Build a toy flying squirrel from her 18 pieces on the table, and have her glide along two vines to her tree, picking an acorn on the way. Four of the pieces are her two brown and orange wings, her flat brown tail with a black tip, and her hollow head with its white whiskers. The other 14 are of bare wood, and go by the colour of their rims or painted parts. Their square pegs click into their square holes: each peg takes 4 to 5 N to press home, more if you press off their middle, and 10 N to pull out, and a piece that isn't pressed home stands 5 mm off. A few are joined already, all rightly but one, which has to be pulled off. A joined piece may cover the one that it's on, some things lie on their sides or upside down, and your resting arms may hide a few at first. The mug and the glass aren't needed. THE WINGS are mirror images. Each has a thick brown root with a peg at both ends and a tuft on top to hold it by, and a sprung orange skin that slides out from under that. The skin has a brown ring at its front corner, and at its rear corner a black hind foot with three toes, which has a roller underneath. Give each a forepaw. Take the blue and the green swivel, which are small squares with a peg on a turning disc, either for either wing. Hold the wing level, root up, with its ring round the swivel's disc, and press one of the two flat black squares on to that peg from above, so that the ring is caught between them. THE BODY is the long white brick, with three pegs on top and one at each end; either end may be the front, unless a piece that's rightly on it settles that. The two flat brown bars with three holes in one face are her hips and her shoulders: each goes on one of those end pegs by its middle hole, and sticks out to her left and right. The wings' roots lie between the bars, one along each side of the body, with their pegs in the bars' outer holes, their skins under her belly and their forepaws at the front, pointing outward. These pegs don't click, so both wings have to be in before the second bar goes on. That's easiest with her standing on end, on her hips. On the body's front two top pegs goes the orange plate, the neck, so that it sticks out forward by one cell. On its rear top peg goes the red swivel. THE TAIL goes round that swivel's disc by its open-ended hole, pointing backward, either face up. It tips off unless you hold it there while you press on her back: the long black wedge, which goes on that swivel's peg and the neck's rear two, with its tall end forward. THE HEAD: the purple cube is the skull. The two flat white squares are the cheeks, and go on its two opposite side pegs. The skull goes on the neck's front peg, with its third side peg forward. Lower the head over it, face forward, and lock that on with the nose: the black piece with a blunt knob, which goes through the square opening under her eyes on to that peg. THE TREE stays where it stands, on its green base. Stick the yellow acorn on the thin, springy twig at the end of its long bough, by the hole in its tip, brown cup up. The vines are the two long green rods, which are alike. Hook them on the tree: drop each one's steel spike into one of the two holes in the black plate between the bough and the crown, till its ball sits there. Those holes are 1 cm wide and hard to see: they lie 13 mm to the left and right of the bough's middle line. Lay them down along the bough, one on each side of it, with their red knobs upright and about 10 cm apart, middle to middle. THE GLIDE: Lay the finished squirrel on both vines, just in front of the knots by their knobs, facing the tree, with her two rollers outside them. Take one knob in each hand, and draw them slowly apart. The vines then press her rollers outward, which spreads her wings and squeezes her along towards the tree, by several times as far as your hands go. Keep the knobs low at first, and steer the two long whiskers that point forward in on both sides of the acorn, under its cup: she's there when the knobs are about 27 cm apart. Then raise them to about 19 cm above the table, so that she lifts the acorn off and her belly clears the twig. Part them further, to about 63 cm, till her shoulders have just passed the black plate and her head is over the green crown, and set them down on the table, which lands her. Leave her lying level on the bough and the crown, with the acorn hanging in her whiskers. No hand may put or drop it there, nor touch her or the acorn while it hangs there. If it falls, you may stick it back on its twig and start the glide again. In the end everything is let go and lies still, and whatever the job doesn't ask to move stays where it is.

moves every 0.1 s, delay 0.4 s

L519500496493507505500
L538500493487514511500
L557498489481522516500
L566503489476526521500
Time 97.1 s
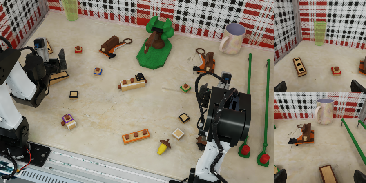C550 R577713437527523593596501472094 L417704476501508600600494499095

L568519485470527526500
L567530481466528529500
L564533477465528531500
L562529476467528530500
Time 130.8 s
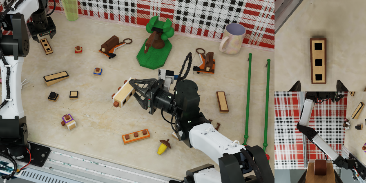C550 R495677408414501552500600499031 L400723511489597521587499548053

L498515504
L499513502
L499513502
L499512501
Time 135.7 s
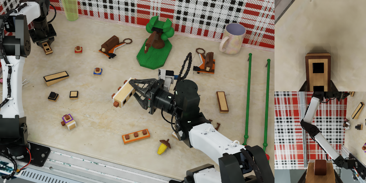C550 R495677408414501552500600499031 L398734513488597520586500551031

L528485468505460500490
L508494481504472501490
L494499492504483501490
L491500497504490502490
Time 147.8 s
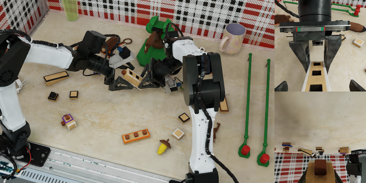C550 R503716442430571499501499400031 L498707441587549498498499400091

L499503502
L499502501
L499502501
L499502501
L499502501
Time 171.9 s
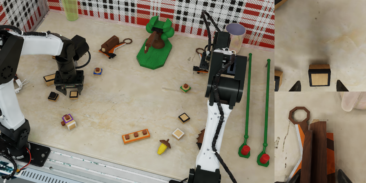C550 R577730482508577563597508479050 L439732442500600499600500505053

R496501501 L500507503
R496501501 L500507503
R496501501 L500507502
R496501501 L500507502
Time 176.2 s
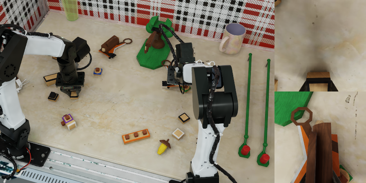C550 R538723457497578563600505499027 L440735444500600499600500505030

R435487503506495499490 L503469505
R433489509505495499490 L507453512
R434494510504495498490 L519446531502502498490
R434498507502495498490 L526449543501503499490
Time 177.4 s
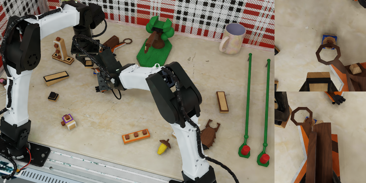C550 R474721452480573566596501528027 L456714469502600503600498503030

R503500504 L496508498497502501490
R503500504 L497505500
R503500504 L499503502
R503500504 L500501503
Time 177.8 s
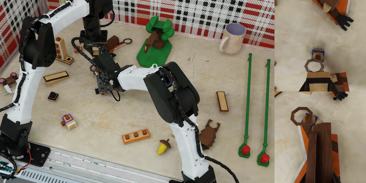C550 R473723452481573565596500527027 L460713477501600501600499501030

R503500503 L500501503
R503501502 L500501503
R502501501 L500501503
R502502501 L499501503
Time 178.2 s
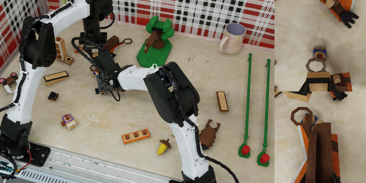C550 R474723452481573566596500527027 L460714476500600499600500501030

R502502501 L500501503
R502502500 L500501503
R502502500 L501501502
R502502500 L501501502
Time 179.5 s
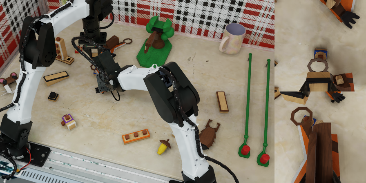C550 R474722453482572567597500526027 L459714477500600499600500500030

L502498500
L502498500
L502498500
L502498500
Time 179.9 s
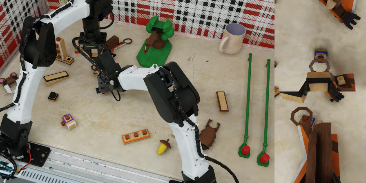C550 R474723453483572567597500525027 L459715477499600499600501500030

R499501500501501500490 L502498500
R498502500501503500490 L502498500
R496504499501506500490 L502498500
R494506497501509500490 L502498500
R494506498501508500490 L502498500
R491503498501506500490 L502498500
R493501499501504500490 L502498500
R494500501501503501490 L501498500
R494498501
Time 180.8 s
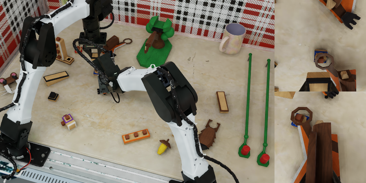C550 R475726453488572568598499519027 L459715477500600499600500500030

R493499500
R494499500
R494500499
R494500498
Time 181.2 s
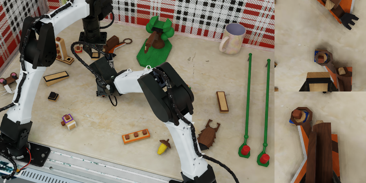C550 R475728453491572568599499515027 L459714477500600499600500500030

R494499498
R495499498
R495499498
R495499497
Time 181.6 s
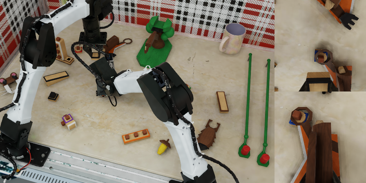C550 R475729453491572569599500514027 L459714477500600499600500500030

R494499497
R495499497
R495499497
R495499497
R495499497
R495499498
R495499498
R496499498
R496499499
R496499499
R496499499
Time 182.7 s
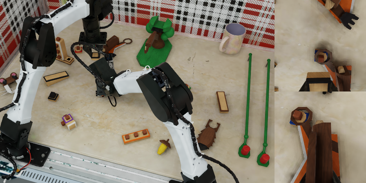C550 R474729453491572569599500514027 L459714477500600499600500500030

R496499499
R496499499
R496499499
R497499499
R498499499
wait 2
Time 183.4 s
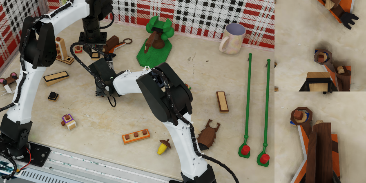C550 R474729453491571569599499513027 L459714477500600499600500500030

hold
R500497500
R500495500
R499491499
R499486499
R499488499
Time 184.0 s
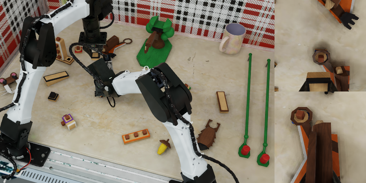C550 R473729453491571569599499514027 L459714477500600499600500500030

R499490499
R499494499
R499497500
R499498500
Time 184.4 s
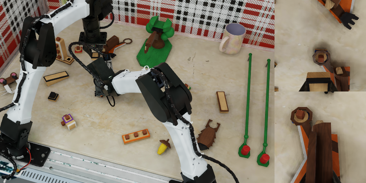C550 R473728453492572569599498514027 L459714477500600499600500500030

R499499500
R499500500
hold
hold
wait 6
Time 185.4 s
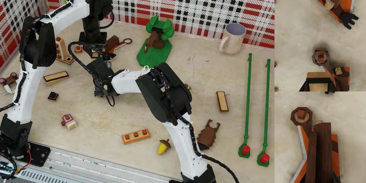C550 R473728453491572569599499514027 L459714477500600499600500500030

hold
hold
hold
R500499500
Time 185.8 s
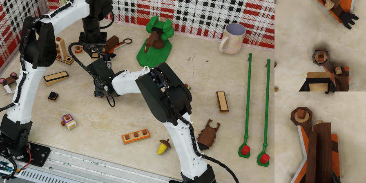C550 R473729453491572569599499514027 L459714477500600499600500500030

R500500500
R500501500
R500502500
R500502501
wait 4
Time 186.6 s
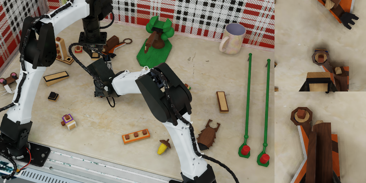C550 R473729453491572569599499514027 L459714477500600499600500500030

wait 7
R500502501
R500503501
R501503501
R501503500
R501502500
R501502499
R501502499
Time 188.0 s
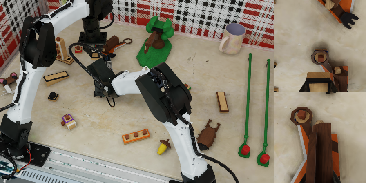C550 R473729453490571570599500514027 L459714477500600499600500500030

R501502499
R501503499
R501502500
R501502500
R501502499
R501502499
R500502499
R501502499
R501502499
R501502500
R501502499
R501502499
R500502499
R501503499
R501502499
R501502499
R501502499
R501502499
R501503499
R500502499
R501502499
R501502500
R501503500
R501503500
R501503500
R501503499
R500503499
R501503499
R500503499
R501503499
R501503499
R501503499
R501503499
R501503499
R501503499
R501503499
R501503499
R501503499
R501503499
R501502499
R501502499
R501502499
R501502499
R501502499
R501502498
R501502498
R501502498
R501502498
R501502498
R501502498
R501500499
R501497499
R502491499
R502486499
R502488500
R502489500
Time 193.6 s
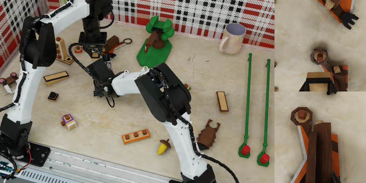C550 R472729453490571570599500514027 L459714477500600499600500500030

R502493500
R502496500
R502496500
R502498500
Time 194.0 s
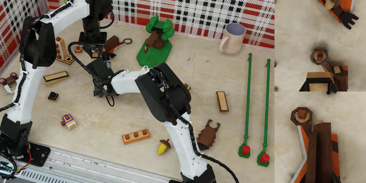C550 R472729453490572569599499515027 L459714477500600499600500500030

R502499500
R502498500
R502498500
R502498500
R502498500
R502499500
R502498500
R502498500
R502498500
R502498500
R502498500
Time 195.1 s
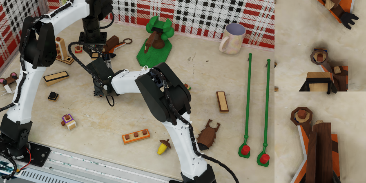C550 R472729453490572569599499515027 L459714477500600499600500500030

R502498500
R502498500
R502498500
R502498500
R502498499
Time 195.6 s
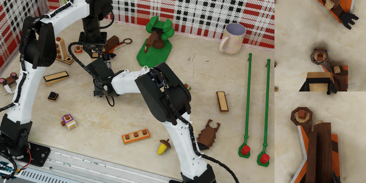C550 R472729453490572569599500515027 L459714477500600499600500500030

R502498499
R502498499
R501498499
R501498499
R501498499
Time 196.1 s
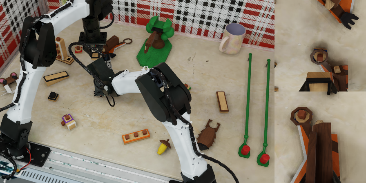C550 R473729453490571569599500515027 L459714477500600499600500500030

R501498499
R501498499
R501498499
R501498499
R501498499
R501498499
R500499499
R500500500
R500501500
R500502500
R500503501
R499504501
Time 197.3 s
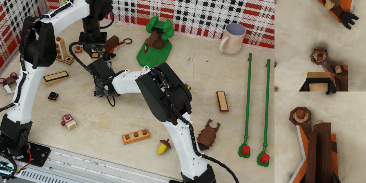C550 R473729453490572569599500515027 L459714477500600499600500500030

R499504501
R499505501
R499505501
R499505501
R499505501
R499505501
R499505501
R499504501
R500504501
R500504501
R500504501
R499504501
R499504501
R500504501
R500504501
R500504501
R500504501
R500504501
R500504501
R500504501
R499504501
R500503501
R500503500
R500503500
R500503500
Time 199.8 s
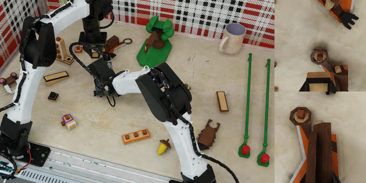C550 R473729454490571569599500515027 L459714477500600499600500500030

R500503500
R500503500
R500503500
R500503501
R500503501
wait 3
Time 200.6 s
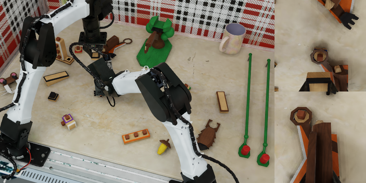C550 R473729454490571569599500515027 L459714477500600499600500500030

hold
R500501500 L501503500
R500500500 L501505500
L501512499500502500490
L502518499500503500490
L502522498500504500490
L504519500501504500490
L505514502502504499490
L504511502502503499490
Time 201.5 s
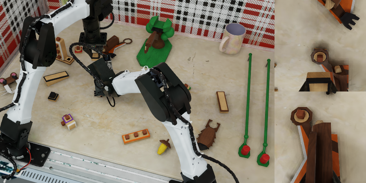C550 R473729454490571569599500515027 L459716477500600498600500500030

L503511502502503499490
L502511501
L502508501
L503507501
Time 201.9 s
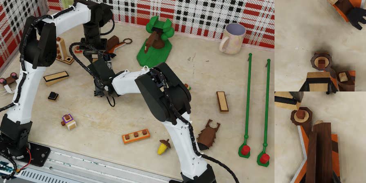C550 R473729454490571569599500515027 L459722476499600497600501498030

L502508501
L502507500
L502506500
L502505500
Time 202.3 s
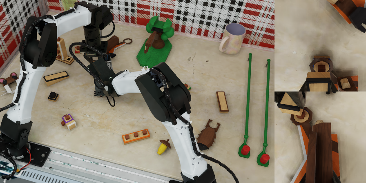C550 R473729454490571569599500515027 L459725476499600497600501496030

L501504500
L501504499
L501503499
L501502499
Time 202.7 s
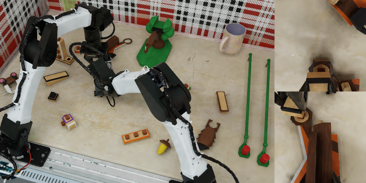C550 R473729454490571569599500515027 L459727477500600498600500496030

L501502499
L501502499
L501502499
L501502499
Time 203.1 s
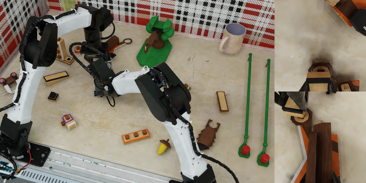C550 R473729454490571569599500515027 L459727477500600498600500496030

L501502499
L501502499
L500502499
L501502499
L500502498
L500502498
L500502498
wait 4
L501498500
L501498500
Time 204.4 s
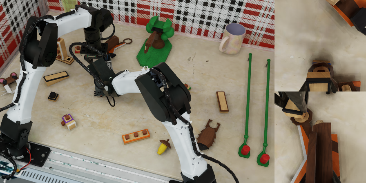C550 R473729454490571569599500515027 L459728477500600498600500496030

L502496500
L502494500
L502489500
L502486500
L502485501
L501489501
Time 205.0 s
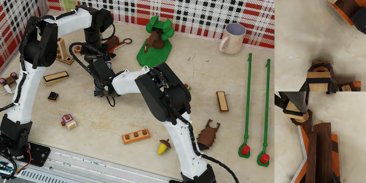C550 R473729454490571569599500515027 L459728476500600498600500495030

L500494500
L500499500
L500502500
L500503500
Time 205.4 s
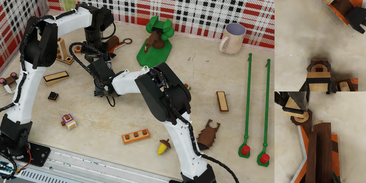C550 R473729454490571569599500515027 L460726477500600498600500495030

L500504500
L500503500
L501502500
hold
hold
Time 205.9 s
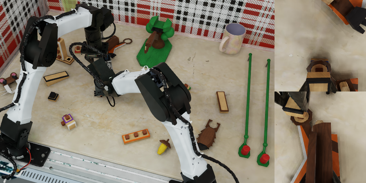C550 R473729454490571569599500515027 L460727476500600498600500495030

hold
hold
hold
L499502500
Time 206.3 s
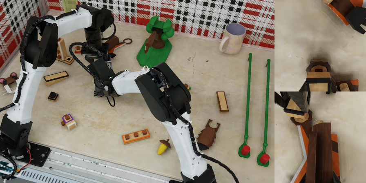C550 R473729454490571569599500515027 L460727476500600498600500495030

L499503499
L499503499
L500503500
L500504501
L500506501
L498517497498499501490
L495527493495499503490
L493533489493499504490
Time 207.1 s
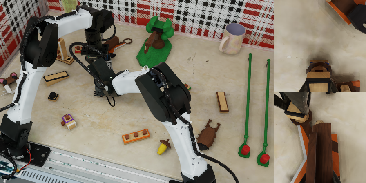C550 R473729454490571569599500515027 L460728476500600498600500495030

L491538486491499506490
L490538485489499507490
L489541483488499507490
L489541483489499507490
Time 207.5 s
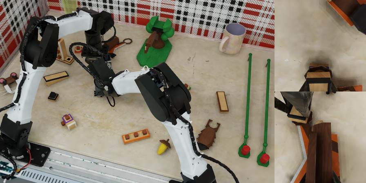C550 R473729454490571569599500515027 L460731476500600499600500495030

L489541483489499507490
L493528489492499505490
L496516494495499503490
L498508497497499502490
L500500500499499500490
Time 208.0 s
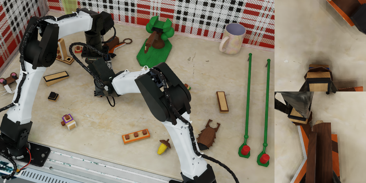C550 R473729454490571569599500515027 L460731476500600499600500494030

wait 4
L500501500499499501514
L500501500499499501514
L500501501499499500513
L500503501
L500503500
L500503500
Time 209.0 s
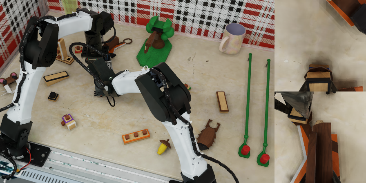C550 R473729454490571569599500515027 L460731476500600499600500495037

L500496500
L500489500
L496473499500500500500
L492460498501501499500
R500493500 L476452491505502498500
R500487500 L463446485510504496500
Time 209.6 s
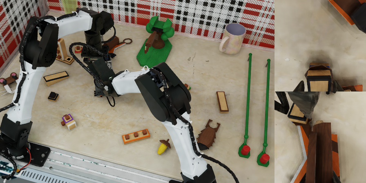C550 R473729454490571569599500515027 L460730476500600499600500495043

R501472494499491502490 L449446481514505495500
R502457488498481504490 L444452484517506494500
R503458476497464508490 L450461491517507494500
R502461469497451513490 L457467494516508495500
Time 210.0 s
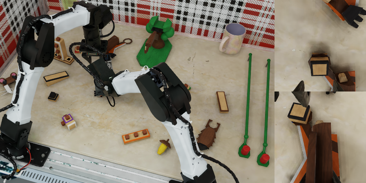C550 R473729454490572569599500514027 L458720474501600501600499494043

R495465467498442518490 L476481502512507497500
R487467467500436521490 L491493505507506498500
R480481467501438522490 L501502507504505499500
R478493465502441522490 L502506507502504499500
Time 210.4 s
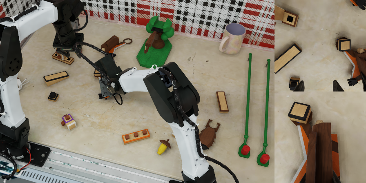C550 R478727448481577560595500530027 L440703466507599515599494492043

R477498472504457518490 L503506506501503499500
R478502482505471515490 L503504506502503499500
R481503487505482511490 L503504506
R484504490503488509490 L503504506
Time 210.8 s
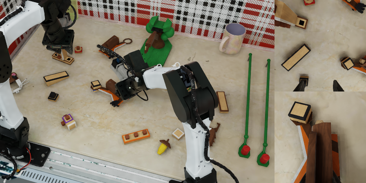C550 R483727441448578535570515570027 L435698465509597521599493488043

R487504493502491507490 L502504506
R490503493501493506490 L502504506
R492502493501495505490 L502504506
R493501492500496504490 L502504505
